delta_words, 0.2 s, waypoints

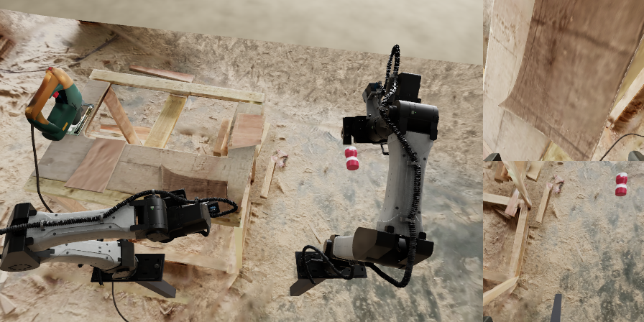R 328 645 459, 1 88 48, 100 -1 1, 94. L -160 806 311, 3 80 60, 22 58 -78, 79. Camera 1640, 1 87 50, 100 -1 0

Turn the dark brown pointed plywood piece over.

R right 0 L right 7 down 5 away 4 tipnear 7 ccw 10 tipright 4 close 1
